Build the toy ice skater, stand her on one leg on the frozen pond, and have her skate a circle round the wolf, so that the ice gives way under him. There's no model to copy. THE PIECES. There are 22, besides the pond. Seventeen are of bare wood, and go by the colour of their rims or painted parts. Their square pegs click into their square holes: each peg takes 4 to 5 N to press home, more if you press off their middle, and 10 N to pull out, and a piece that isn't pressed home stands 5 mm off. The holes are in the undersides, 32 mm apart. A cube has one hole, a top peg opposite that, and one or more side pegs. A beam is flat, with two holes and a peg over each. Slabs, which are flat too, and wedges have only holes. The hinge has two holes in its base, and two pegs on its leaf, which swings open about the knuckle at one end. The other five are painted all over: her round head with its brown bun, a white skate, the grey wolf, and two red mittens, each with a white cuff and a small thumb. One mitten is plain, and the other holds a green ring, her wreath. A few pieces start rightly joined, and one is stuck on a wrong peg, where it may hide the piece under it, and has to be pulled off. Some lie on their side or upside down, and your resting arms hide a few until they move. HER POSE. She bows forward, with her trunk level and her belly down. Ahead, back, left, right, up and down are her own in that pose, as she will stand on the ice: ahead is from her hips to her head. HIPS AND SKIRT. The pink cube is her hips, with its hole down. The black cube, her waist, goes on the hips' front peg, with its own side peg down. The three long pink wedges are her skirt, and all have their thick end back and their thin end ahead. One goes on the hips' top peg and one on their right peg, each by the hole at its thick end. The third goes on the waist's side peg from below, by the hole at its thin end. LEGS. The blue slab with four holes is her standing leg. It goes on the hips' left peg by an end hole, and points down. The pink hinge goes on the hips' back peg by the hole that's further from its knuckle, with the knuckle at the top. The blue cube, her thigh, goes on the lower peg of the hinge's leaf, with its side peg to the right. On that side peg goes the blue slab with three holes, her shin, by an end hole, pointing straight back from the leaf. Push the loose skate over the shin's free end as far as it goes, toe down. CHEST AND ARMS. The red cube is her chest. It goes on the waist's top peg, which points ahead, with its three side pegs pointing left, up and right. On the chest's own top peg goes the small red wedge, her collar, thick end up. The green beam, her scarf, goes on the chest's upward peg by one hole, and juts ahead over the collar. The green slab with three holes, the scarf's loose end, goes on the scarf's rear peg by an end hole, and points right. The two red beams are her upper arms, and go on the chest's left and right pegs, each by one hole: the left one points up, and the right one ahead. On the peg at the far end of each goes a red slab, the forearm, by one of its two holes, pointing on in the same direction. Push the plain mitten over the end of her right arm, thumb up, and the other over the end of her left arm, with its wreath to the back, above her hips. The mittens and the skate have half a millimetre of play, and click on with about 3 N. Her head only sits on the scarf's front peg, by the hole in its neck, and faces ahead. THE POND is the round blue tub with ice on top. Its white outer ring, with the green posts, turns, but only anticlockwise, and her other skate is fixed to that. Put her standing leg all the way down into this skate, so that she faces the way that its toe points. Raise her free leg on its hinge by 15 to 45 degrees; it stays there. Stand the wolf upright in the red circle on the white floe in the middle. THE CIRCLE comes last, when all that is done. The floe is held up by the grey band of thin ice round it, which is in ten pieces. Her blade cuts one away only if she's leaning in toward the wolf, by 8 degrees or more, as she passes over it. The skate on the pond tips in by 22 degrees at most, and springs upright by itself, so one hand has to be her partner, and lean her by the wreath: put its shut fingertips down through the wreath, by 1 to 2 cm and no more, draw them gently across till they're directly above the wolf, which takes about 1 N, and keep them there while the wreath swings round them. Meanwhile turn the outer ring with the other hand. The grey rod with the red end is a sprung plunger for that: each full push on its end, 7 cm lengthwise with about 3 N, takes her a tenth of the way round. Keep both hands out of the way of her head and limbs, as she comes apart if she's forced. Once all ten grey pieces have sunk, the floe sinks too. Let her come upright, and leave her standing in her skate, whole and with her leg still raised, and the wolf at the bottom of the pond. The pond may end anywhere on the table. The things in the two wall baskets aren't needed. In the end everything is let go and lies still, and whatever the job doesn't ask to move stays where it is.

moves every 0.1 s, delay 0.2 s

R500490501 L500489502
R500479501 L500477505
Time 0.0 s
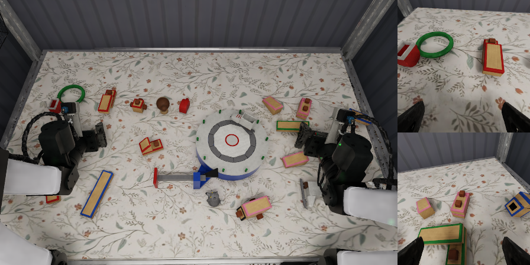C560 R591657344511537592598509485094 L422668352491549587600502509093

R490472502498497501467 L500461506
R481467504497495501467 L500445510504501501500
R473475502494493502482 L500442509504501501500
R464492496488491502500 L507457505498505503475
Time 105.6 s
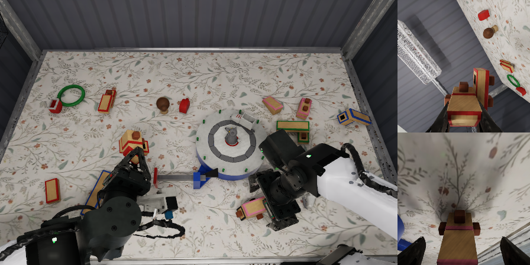C560 R545668289476597491534500406089 L473623309510523597443581486031

R496507503501503501500
R497509500
R497510500
R497510500
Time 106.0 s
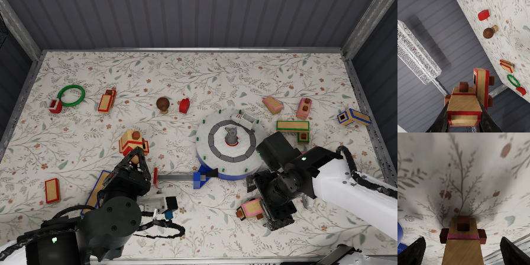C560 R544671289476597492534501406089 L473623309510523597443581486031

R497508501
R498504501
R498502502
hold
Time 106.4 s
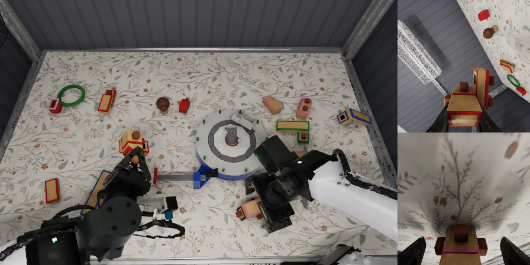C560 R543673289476597492534501406089 L473623309510523597443581486031

hold
hold
R500501499499502500460
R500501499499501500460
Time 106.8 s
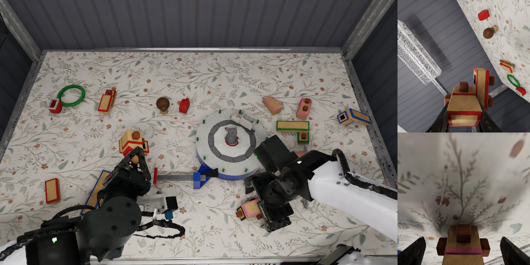C560 R543673289476597492533501406089 L473623309510523597443581486031

R500501499500501500460
R500500499500501500460
R500500499500501500460
R500500499500501500460
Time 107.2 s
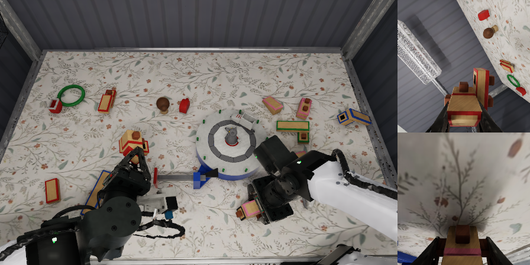C560 R543673289476597492532501405053 L473623309510523597443581486031

hold
R500488500
R499476501
R494463506501498502490
R490451511502496505490
R488450511501494507490
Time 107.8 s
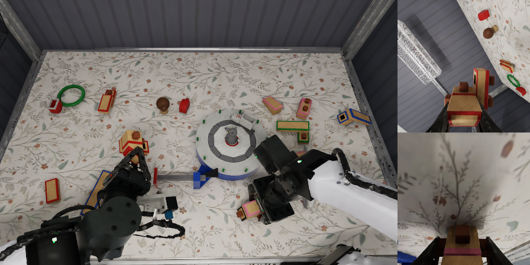C560 R543670290477597492532500405053 L473623309510523597443581486031

R485456513500489510490
R481463517500485513490
R482472516499486513490
R480475520501485515490 L503499500500500497490
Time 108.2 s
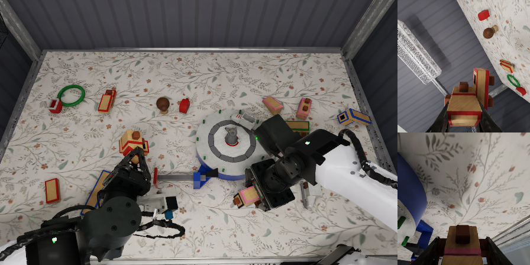C560 R538657296470595494539506408053 L473623309510523597443581486031

R477473523502483517490 L506498499501500493490
R479474522503485516490 L506498499501500493490
R478473526505484518490 L510496499502500487490
R478472528506483519490 L514495498502500482490
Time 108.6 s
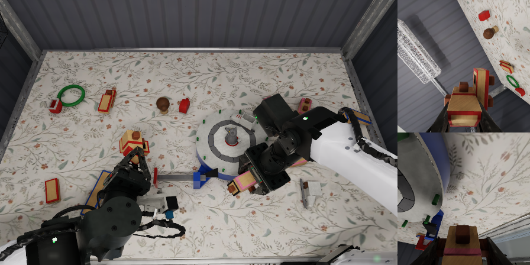C560 R533652304461592490550512414053 L473623309511523597446583486031

R481475524506486517490 L512495498502500483490
R481473528508485519490 L513495497502499480490
R480471529509484521490 L513494497502499478490
R483474526508487518490 L511496498502499481490
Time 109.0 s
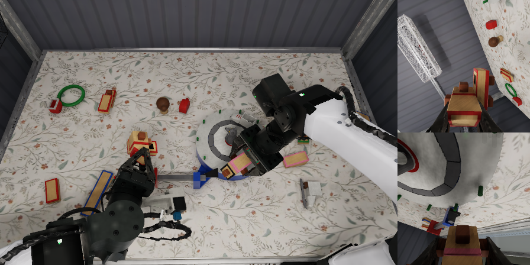C560 R529647311452587488559522422053 L477621308515520597458590488031

R483473529510486519490 L512496498502499479490
R483471530511485521490 L513496498501499477490
R486473527510488518490 L511499498501499481490
R487472530512487520490 L515498501500499479490
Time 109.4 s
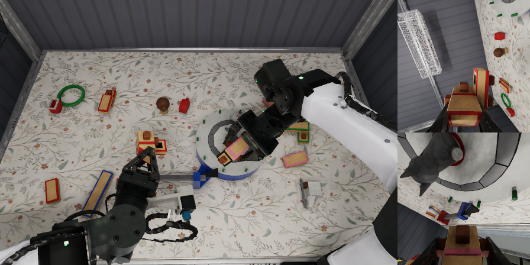C560 R525643321442581488564535432053 L482619307519516597476596489031

R487471530513486521490 L520496503501499476490
R486468538516485524490 L530496508501500473490
R487467541518485525490 L537492512501501470490
R484467539520485525490 L541488517501502467490
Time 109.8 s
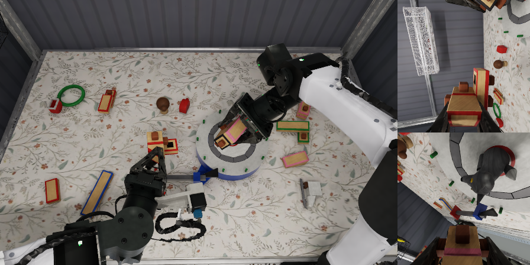C560 R522639331433573489565551443053 L488620308521514597493599487031

R480467539521484525490 L544485518502504464490
R472467535521485525490 L540487518503504465490
R467469532520486524490 L535489516503504469490
R470471524517488521490 L527489513503504474490
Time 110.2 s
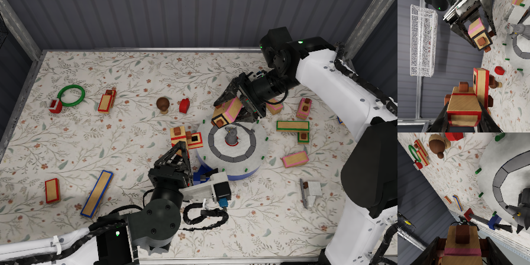C560 R518635344422563491560570462053 L501621312524509597518597487031

R471470514517489520490 L520488510503504478490
R471469504516490518490 L515490508503504482490
R473469498515490517490 L512493506502504486490
R478472497512492515490 L510495505502503489490
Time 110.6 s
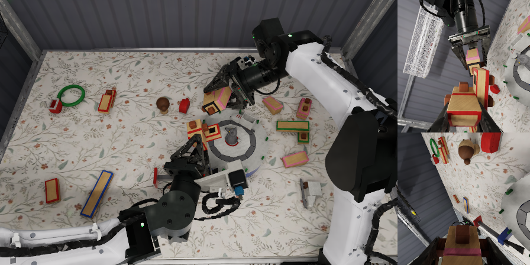C560 R511632350416554492554580475053 L507620316526503596537592487031

R487474494509494513490 L507495503501503492490
R493475492508496511490 L505496502501503494490
R496473490507497510490 L504497501501503496490
R496467489508497510490 L504497501501502497490
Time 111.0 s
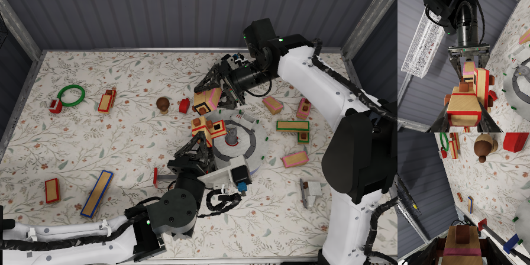C560 R507633349414550491551584480053 L509619317527501596543589487031

R496462489509497510490 L504498501501502498490
R496463488508497510490 L503498501501502498490
R496466489507497509490 L503499501501502498490
R496469492506497509490 L503499501
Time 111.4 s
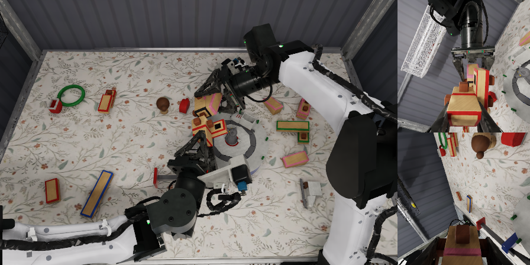C560 R507632346414550491551584482053 L509619317527500596544589487031

R495470495506497509490 L503499501
R496470496506497509490 L503499501
R496471496506497509490 L503499501
R496471496506497509490 L503500501
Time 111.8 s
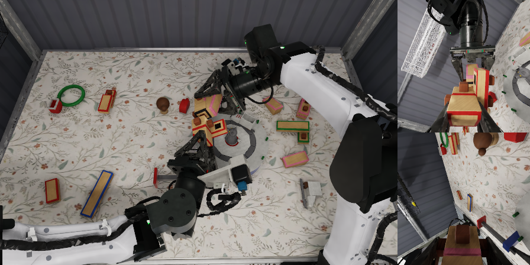C560 R507632345414550491550584482053 L509619317527500596544589487031

R496471496506497509490 L503500501
R496471496506497509490 L503500501
R496471495506497509490 L503500501
R497473496505497508490 L503500501
R498480497504498506490 L503500501
R498488498502498504490
R498490499502499503490
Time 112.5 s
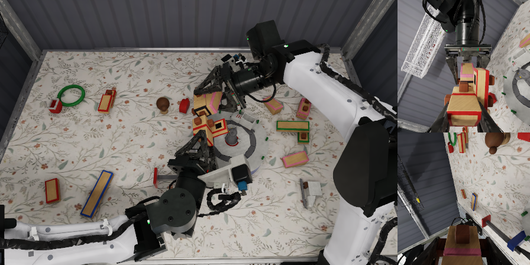C560 R506627345412546492547587486053 L510619317528499596545588487031

R498490499502499503490
R498491499502499503490
R498491499502499503490
R499491499502499503490
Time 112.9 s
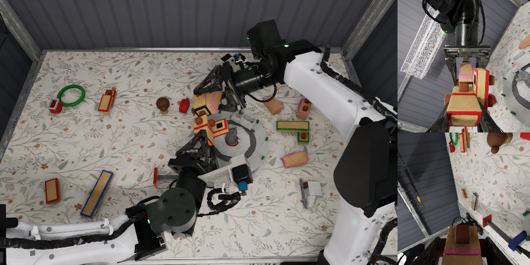C560 R506627345411546492546587486053 L510619317529499596545588487031

R499491499501499503490
R499491498501499503490
R499491498501499503490
R499491498501499503490
R499491498501499503490
R499491498501499503490
R499492499
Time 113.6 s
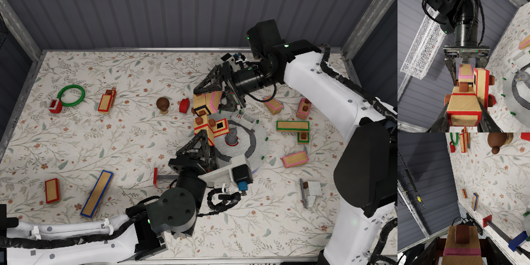C560 R506627345411545492546588486053 L510619317529499596545588487031

R499494499
R500497500
hold
hold
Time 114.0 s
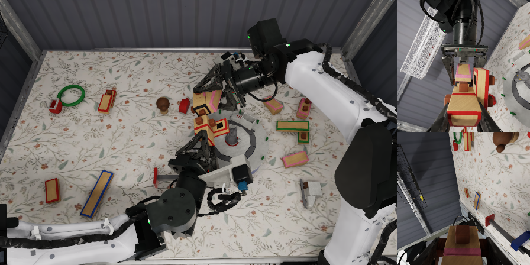C560 R506625344410543491544589487053 L510619317529499596545588487031

hold
R500499499
R500499497501500499490
R500498495
R500498494502499499490
R500499494
R500500494
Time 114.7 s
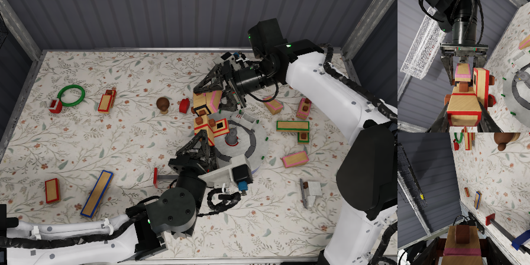C560 R506624343410543491544589488053 L510619317529499596545588487031

R500502496
R500502498
R500502500
R500502501
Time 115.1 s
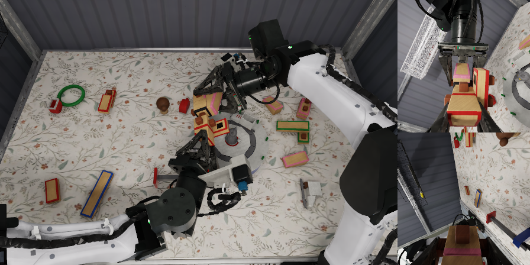C560 R506624341410543491544589488053 L510619317529499596545588487031

R500502501
R500502501
R500502501
R500502501
R500502501
hold
R500502501
R501502501
R501502501
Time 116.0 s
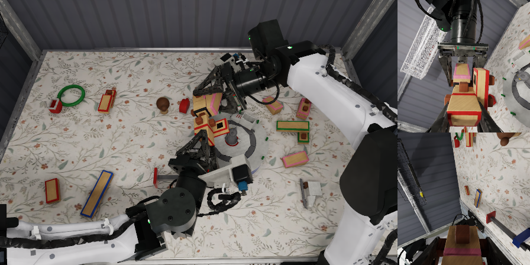C560 R506624341410543491544589489053 L510619317529499596545588487031

R501502501
R501502501
R501502501
R500502501
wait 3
R500501499
R500500497
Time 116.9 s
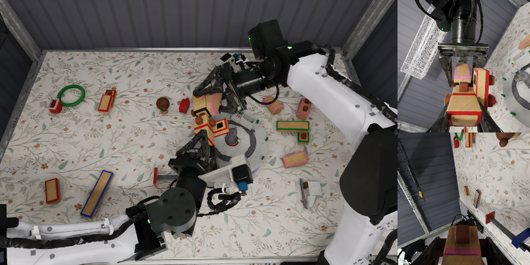C560 R506624341411544491545589489053 L510619317529499596545588487031

R500500496
R500498495501500499490
R500498497
R500499498
hold
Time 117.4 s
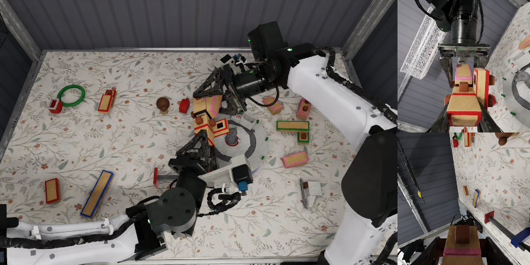C560 R506624340411545491545589490053 L510619317529499596545588487031

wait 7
R499498493497499501490 L497502501500499501490
R498497487495498502490 L495504503500497502490
R497495479492496503490 L491505506499495503490
R495492474488495504490 L487506509499494503490
R493489468485493505490 L484507511499492503490
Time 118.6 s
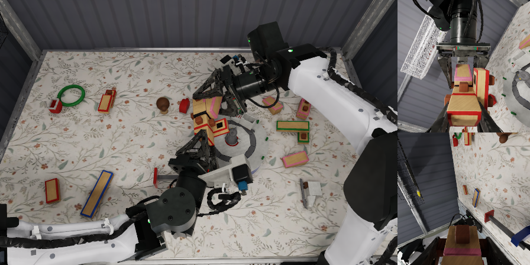C560 R506624339411545491546588490053 L510619317529499596545589487031

R492487461481492506490 L480509514498490504490
R493486463482492506490 L481509513498490504490
R493486464484492506490 L481509512498490504490
R493486463484492506490 L481509512498490504490
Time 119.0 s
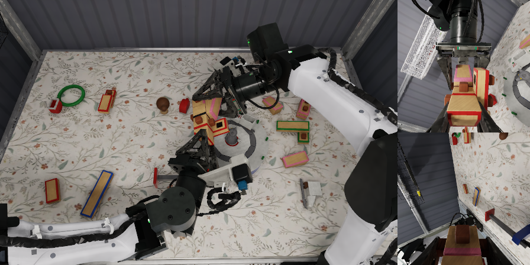C560 R505624338411545490546588489053 L510619317529499596545589488031

R494486462484492506490 L481509512498490504490
R494486462484492506490 L481509512498490504490
R494486461484492506490 L481510512498490504490
R495489470488494505490 L485508510498492503490
R496491476491495504490 L488506508499494502490
R497493481493496503490 L490505506499495502490
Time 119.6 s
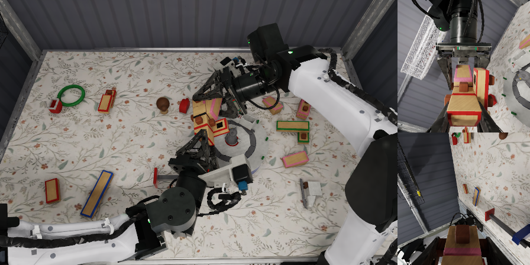C560 R506624338411545491546588489053 L510619317529499596545589487031

R497494485494496503490 L492505505499496502490
R497494485494496503490 L492505505499496502490
R498495487495497502490 L494504504499497501490
R499496490496497502490 L495503503
R499497493497498501490 L496503502499498501490
R500497495499499501490 L498502501499499500490
R500498498 L499502500499500500490
R501499499500499500490 L500501499
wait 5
R500498500
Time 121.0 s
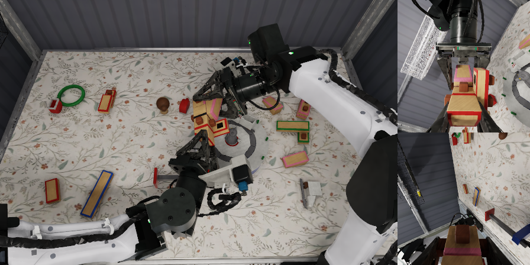C560 R506624338411545491546588489053 L510619317529499596545589487031

R499498500
R499497501 L498501501
R499497501 L498501501
R499497501 L498501501
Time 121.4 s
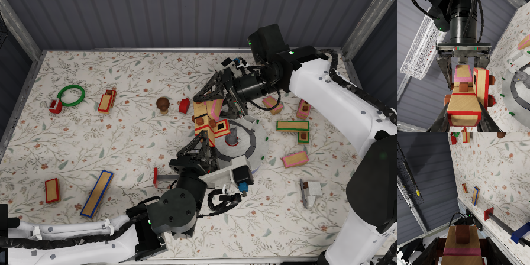C560 R506624337412546490546588489053 L510619317530499595545588487031

R498497501 L498501501
R498497501 L498501501
R498497501 L498501501
R498498501 L498501501
R499498501 L498501501
R499498501 L498501501
R498498501 L498501501
R498498501 L498501501
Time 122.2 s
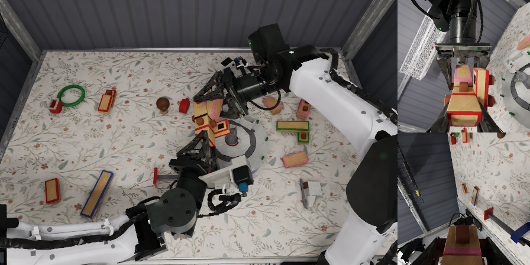C560 R506624337412546490547588489053 L510619317530499595545588486031

R499498501 L498501501
R499498501 L498501501
R499498501 L499501501
R499498501 L499501501
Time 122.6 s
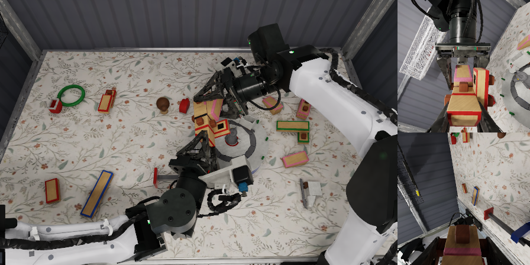C560 R506624337412546490547588489053 L510619317530499595545588486031

R499498501 L499501501
R499498501 L499501501
R499498501 L499501501
R499506503499501499490 L504489498503503495490
R500514504498502497490 L510476495505506490490
R500514504498502497517 L509477495505506490490
R500513504498502497517 L509477495505506490490
R500513504498502497515 L508477495505505490490
R500513504498502497500 L510477494505506490490
R500513504498502497500 L510477493505506490490
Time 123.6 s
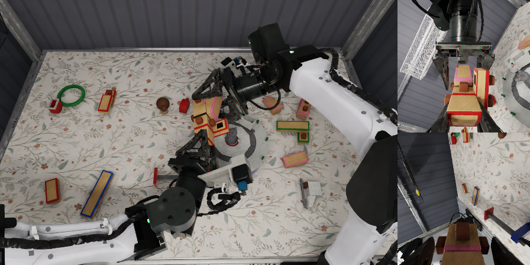C560 R506624337412546490547588489068 L510618317529499596545588487031

R500513504498502497500 L510477493504506490490
R508509506498502497500 L510477493504506490490
R516505507499502497500 L510477493504506490490
R525499508499501497500 L507476484501507489490
R531492507 L503475475497508488490
R531491506500501498492 L493477466493509487490
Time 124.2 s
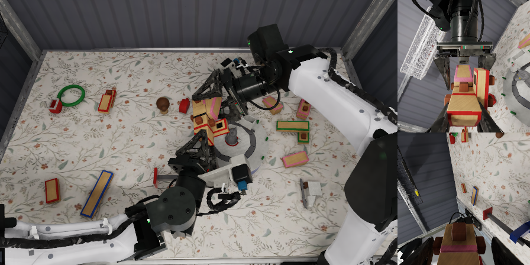C560 R508624338412547490548587489068 L510619317529500596545589487031

R528495500499500498492 L486484459489508488490
R523498497498499498495 L482496461487507491490
R524505500503497496500 L476507464483505494490
R525511504508496494500 L473516467481504496490
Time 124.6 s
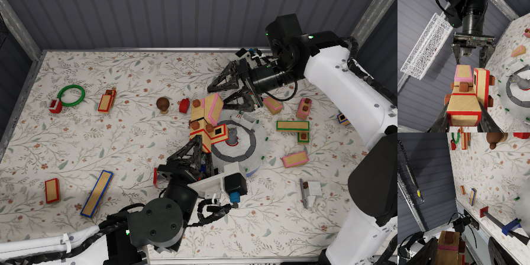C560 R516620341413548493549587491061 L506609306537503593553582477031

R524515505509496493500 L475519471481503498490
R526522507513495490500 L478517475480501497490
R527527510517493488500 L481513479478500496490
R530530512520491486500 L484505483480499494490
